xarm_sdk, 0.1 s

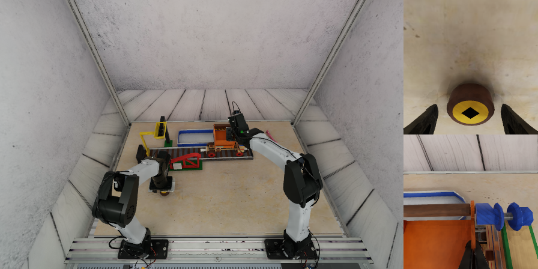R 506 -106 177, 75 2 -66, 3 -100 0, 4. L 250 254 20, -2 1 -100, 2 -100 -1, 76. Camera -125 54 880, 66 1 -75, 0 -100 -1
right.set_servo_cartesian([506.5, -106.3, 177.1, 179.9, -48.8, 1.9])
right.set_gripper_position(34)
left.set_servo_cartesian([250.4, 253.9, 19.5, -179.5, 1.0, 1.2])
left.set_gripper_position(702)

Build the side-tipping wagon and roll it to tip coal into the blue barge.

right.set_servo_cartesian([507.3, -106.4, 184.1, 179.8, -49.7, 1.8])
right.set_gripper_position(0)
left.set_servo_cartesian([243.6, 255.6, 14.7, -179.3, 2.9, 1.6])
left.set_gripper_position(707)
